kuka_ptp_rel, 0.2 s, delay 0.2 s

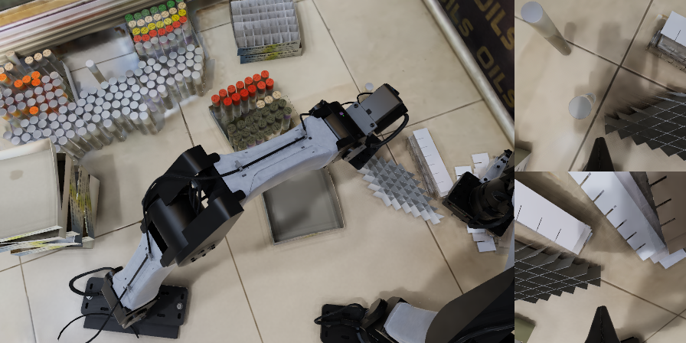R joints -31 87 62 -64 0 3, 223 -360 90, 2 0 -100, -56 -83 -1, 0. L joints -50 126 102 -40 -6 -11, 355 -164 76, 37 -27 -89, -61 -79 -1, 0. Camera 35 -3 810, 30 3 -95, 11 -99 0

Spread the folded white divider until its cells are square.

R: PTP_REL {A1 -0.21, A2 0.37, A3 -0.02, A4 0.27, A5 -0.23, A6 -0.38}
L: PTP_REL {A1 0.10, A2 0.08, A3 0.08, A4 -0.10, A5 0.11, A6 0.25}
